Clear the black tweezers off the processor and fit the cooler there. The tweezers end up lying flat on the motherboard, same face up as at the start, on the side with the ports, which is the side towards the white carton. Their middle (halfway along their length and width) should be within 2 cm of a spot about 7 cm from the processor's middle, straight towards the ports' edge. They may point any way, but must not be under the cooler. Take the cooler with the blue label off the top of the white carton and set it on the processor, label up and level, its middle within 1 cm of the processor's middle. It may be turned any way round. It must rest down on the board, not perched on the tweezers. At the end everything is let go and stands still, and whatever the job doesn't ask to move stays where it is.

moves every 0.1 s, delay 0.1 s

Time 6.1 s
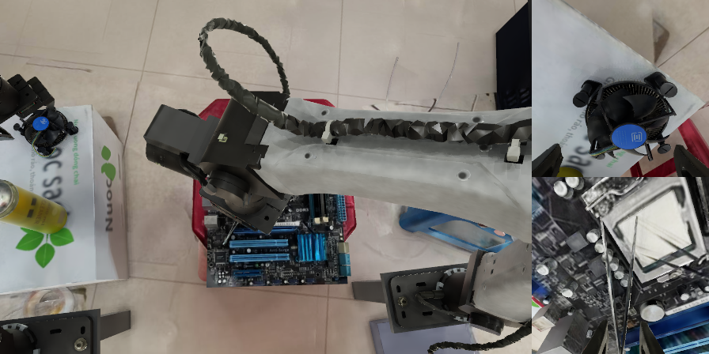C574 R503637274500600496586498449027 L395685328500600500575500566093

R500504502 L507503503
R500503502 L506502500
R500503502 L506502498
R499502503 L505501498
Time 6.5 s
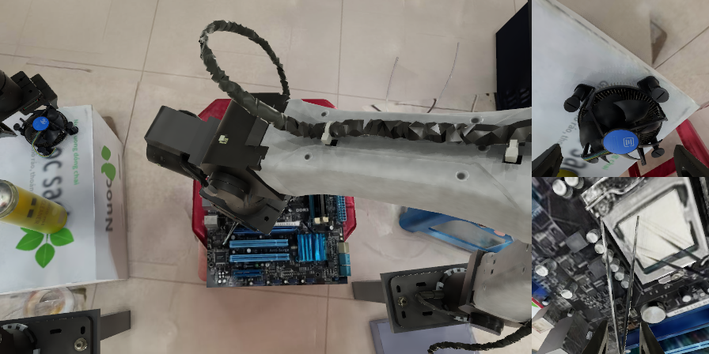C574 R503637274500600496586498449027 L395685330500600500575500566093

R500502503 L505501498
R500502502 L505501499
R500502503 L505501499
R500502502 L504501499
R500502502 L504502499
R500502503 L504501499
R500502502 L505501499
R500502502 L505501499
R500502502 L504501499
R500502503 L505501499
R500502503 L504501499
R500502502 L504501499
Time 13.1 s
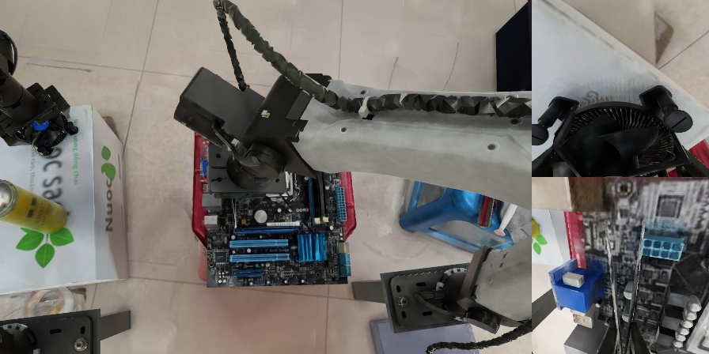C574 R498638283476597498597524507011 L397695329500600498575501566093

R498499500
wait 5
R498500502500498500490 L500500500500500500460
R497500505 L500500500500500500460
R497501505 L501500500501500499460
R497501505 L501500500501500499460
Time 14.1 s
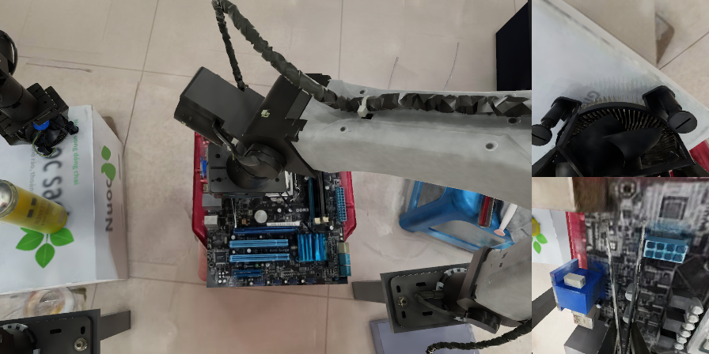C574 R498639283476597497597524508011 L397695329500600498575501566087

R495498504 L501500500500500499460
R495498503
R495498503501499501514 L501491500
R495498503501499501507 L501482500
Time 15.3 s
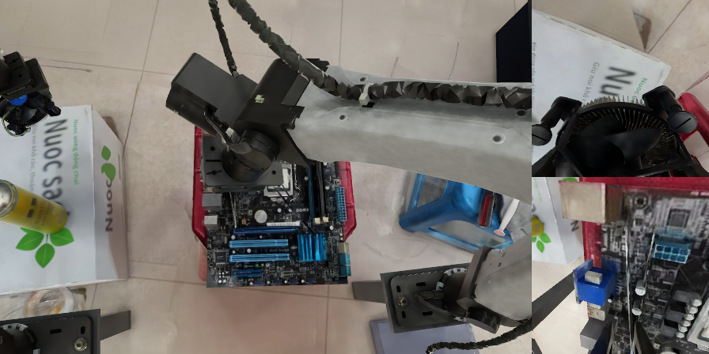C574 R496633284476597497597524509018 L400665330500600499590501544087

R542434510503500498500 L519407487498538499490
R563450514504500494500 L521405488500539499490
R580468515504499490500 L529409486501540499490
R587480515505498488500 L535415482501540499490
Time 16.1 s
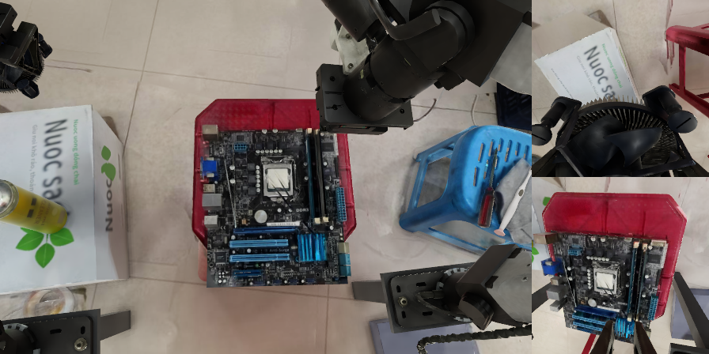C574 R533609297483598506598517506018 L420623324500600497596499472087

R580484514506494489500 L570470465502537499490
R576485512505493489500 L571480463501535499490
R566487509504492490500 L571487463501533499490
R558487507504492492500 L570489466502532498490
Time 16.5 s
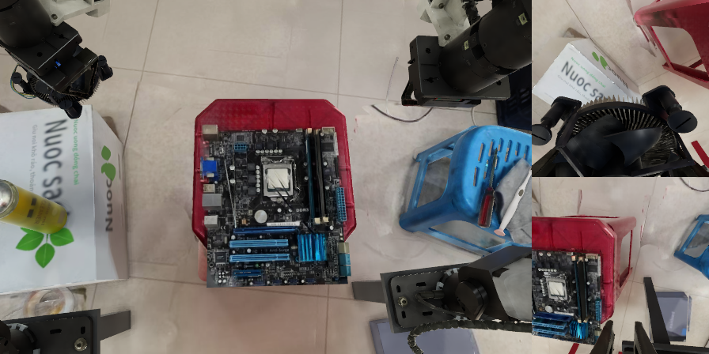C574 R558605305491599512600508505018 L444618315498600496578499437087

R545487506504492493500 L570489468503531498490
R536486506505493495500 L570488470504530497490
R523486504504494496500 L570488471504530497490
R515486504504495497500 L570488472504530497490
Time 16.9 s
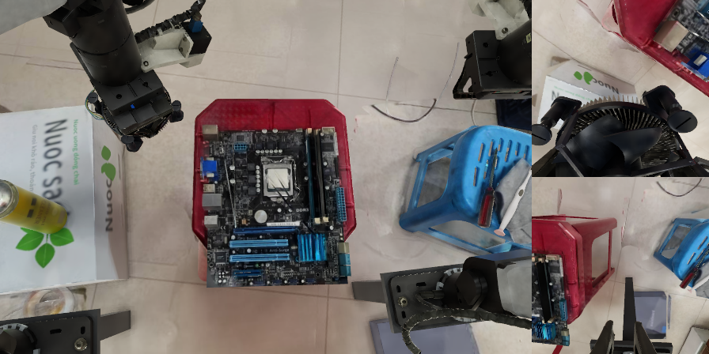C574 R573604307496599513600503508018 L469618304496600495551498414087

R508486502504496498500 L572489475503530496490
R504488501504498498500 L573493476502530497490
R503489501503499498500 L569497475500529498490
R502489501503500499500 L564498474500529499490
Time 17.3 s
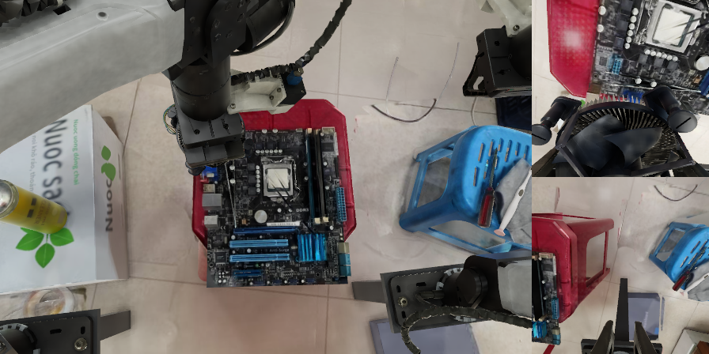C574 R575604308497599514599501511018 L494617296498600499520500402087

R502489501503500499500 L554500478500526499490
R502489501503500499500 L545503481500523499490
R501489501503500499500 L527513488499515499490
R502489501503500499500 L513521493499508500490
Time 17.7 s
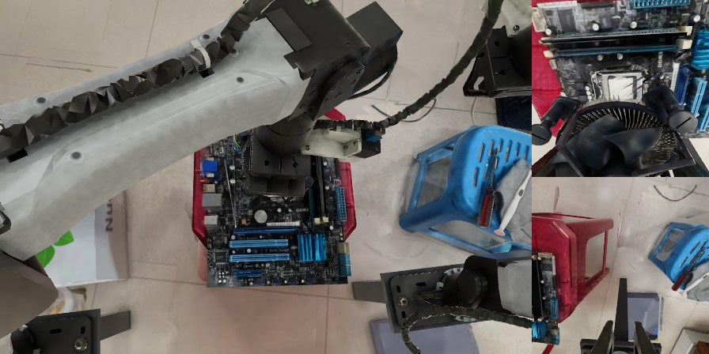C574 R576604308497599514599501512018 L514621288498600500493500400087

R502489501503500499500 L503520499500503499490
R502489501503500499500 L501517500
R502489501503500499500 L502509500
R502489501503500499500 L503502501500502497490
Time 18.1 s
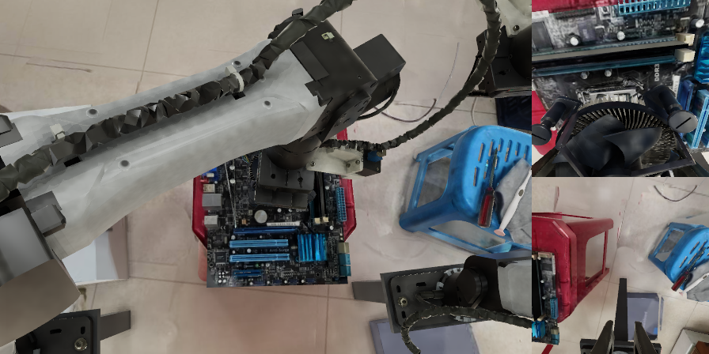C574 R576603308497599514599501512018 L515627287496600499490499401087

R501490500 L502499501500502497490
R501492499
R501492500
R501492500 L499498498
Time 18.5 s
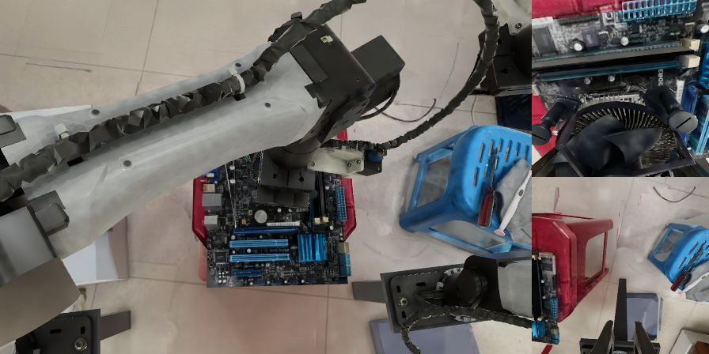C574 R576603308498599514599501512018 L516628287498600500489500401087

R501492500 L499498498
R501492500 L500497498
R501492500 L501496499
R501492500 L501495500
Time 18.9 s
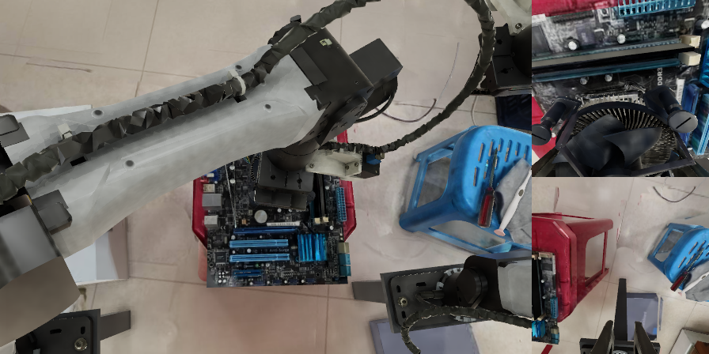C574 R576603308498599514599500512018 L515629287497600500488499401087

R501493500 L501495500
R500496500 L501495499
L501495499
L501495499
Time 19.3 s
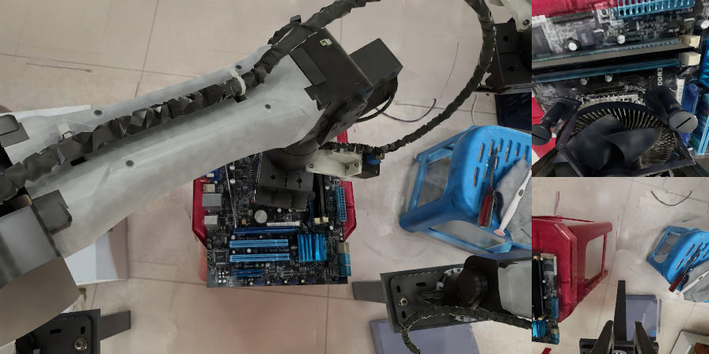C574 R576601308498599517599500512018 L515629287497600500488499401087

L501495499
L501495499
L501495500
L501495500
L501495500
L501495500
L501495500
L501495500
L501495500
L501495500
L500495500
L500495500
L500495501
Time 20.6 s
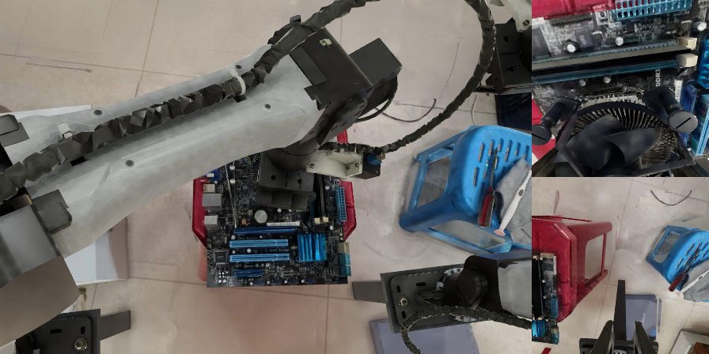C574 R576601308498599517599500512018 L516629287498600499488498401087

L500495501
L500495501
L501498501
L502501501
L503502502
L503505502
L503507502
L503508501
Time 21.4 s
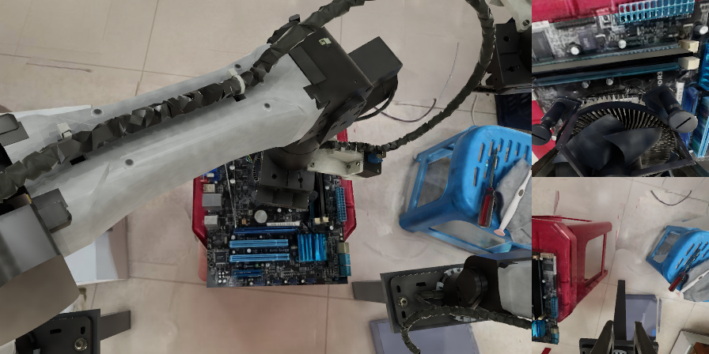C574 R576601308498599517599500512018 L516629287499600499488499401087

L501510500
L500512500
L500514499
L501514500
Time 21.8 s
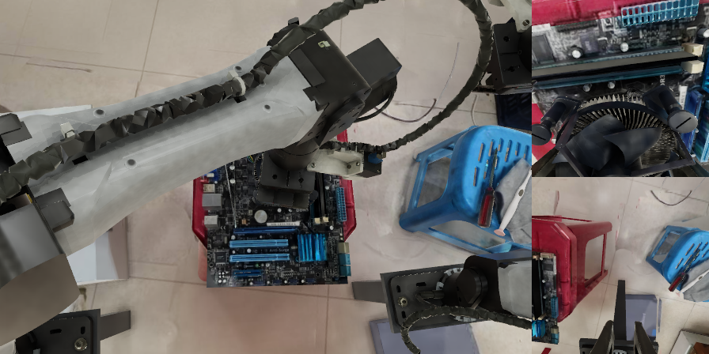C574 R576601308498599517599500512018 L516630287499600500488500401087

L501514500
L501515500
L500516499
L500517499
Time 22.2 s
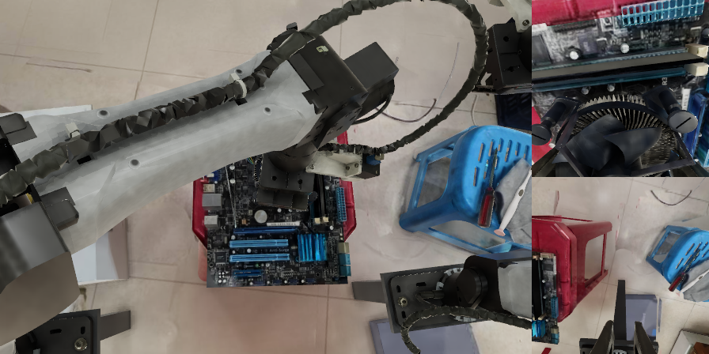C574 R576601308498599516599500512018 L517632288500600500488500401087

L500515499
L500513500
L500512499
L500511499
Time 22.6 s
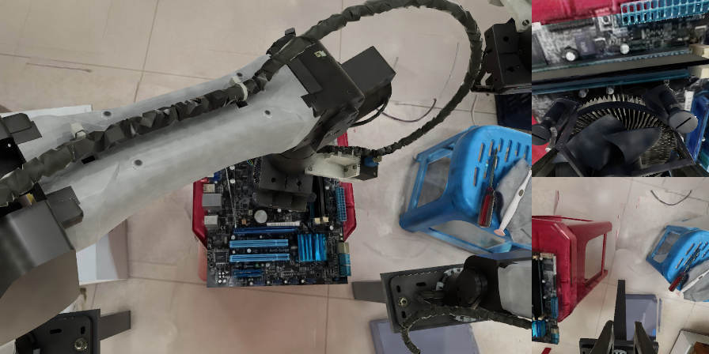C574 R576601308498599516599500512018 L516633288500600500488500401087

L499511499
L499511499
L499511499
L499511499
L499511499
L499511499
L499510499
L499508499
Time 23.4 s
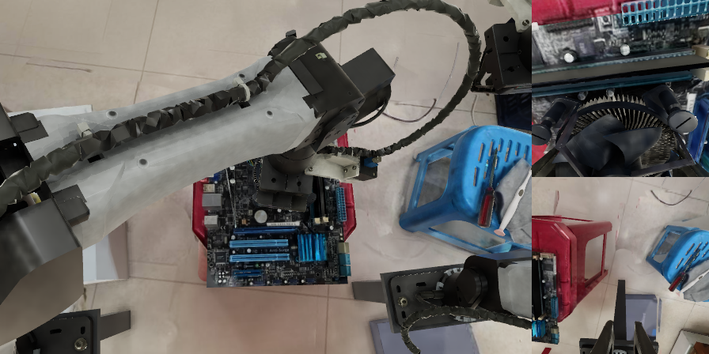C574 R576601308498599516599500512018 L517634288499600500488500401087

L499506499
L499506499
L500500500500500500490
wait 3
L500500500500500500514
L500500500500500500506
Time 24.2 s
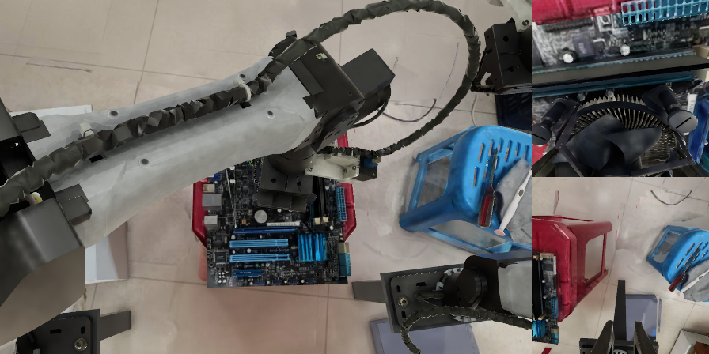C574 R576601308498599516599500512018 L517634288499600500488500401087

L500500500500500500506
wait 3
L500491500
L500482500
L501473501
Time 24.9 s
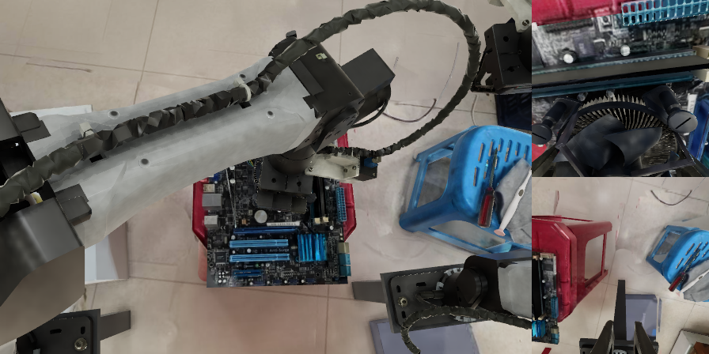C574 R576601308498599516599500512018 L517634288499600500488500401092

L501467501
L491456501500500498500
L481446500499500496500
L466440502498500491500
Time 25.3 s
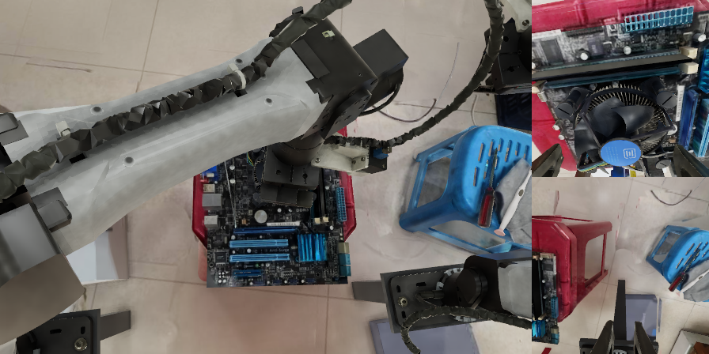C574 R576601308498599516599500512018 L517627288500600499488499401092

L456433504499500486500
L466447501500501487500
L482468496500502492500
L498488493500504497500
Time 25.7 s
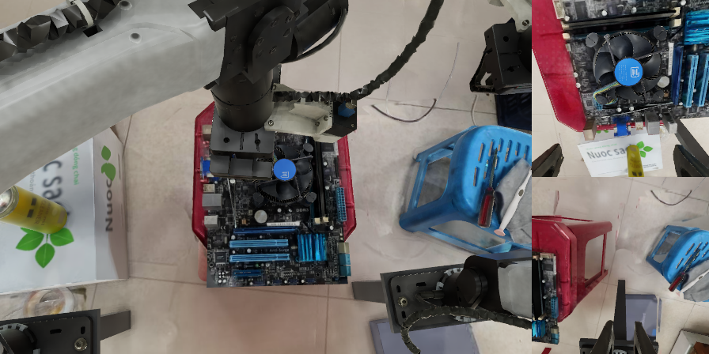C574 R576601308498599516599500512018 L504611292510599499492499400092

L503498490499504499500
L501498492499503500500
L501498493
L501497494
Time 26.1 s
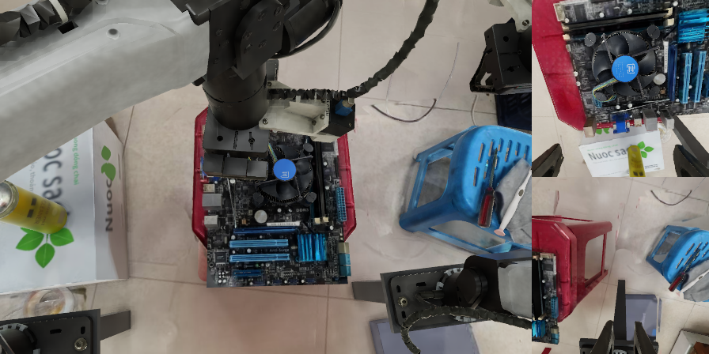C574 R576601308498599516599500512018 L504610291511599498490499401092

L501497494
L501497495
L501497495
L501497495
L501497495
L501497495
L501497495
L501497496
L500497497
L499497499
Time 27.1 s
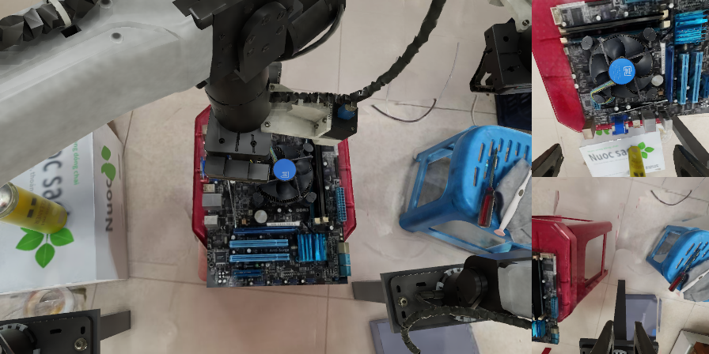C574 R576601308498599516599500512018 L505610290512599497488499401092

L499497499
L499497499
L499497499
L499497499
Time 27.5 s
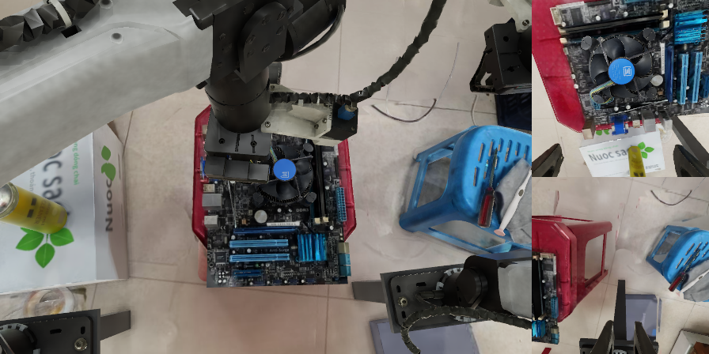C574 R576601308498599516599500512018 L505610290512599497488499401092

L499497499
L499497499
L499497499
L500497499
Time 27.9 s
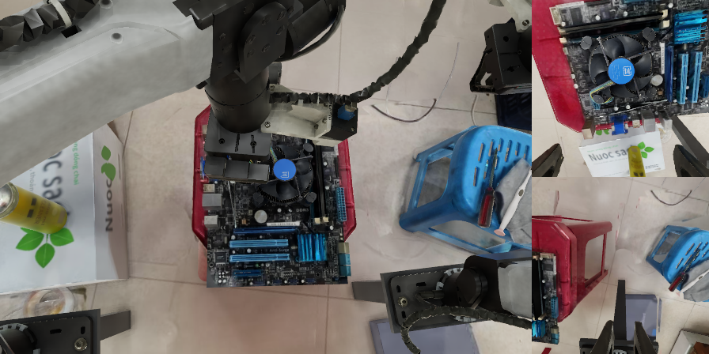C574 R576601308498599516599500512018 L505610290511599497488499401092

L500497499
L500497499
L500497500
L500497500
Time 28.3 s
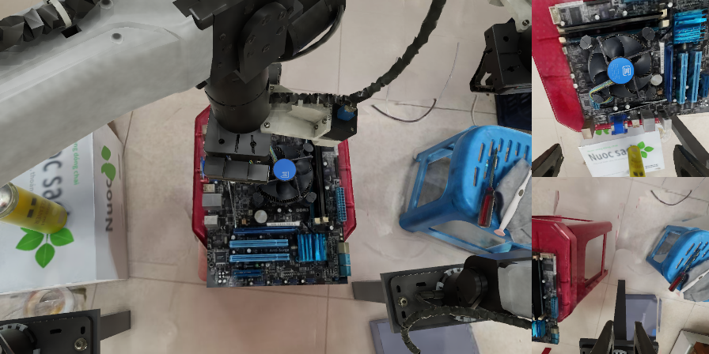C574 R576601308498599516599500512018 L505610290511599497488498401092

L500497500
L500497500
L500497500
L500497500
L500497500
L500497500
done
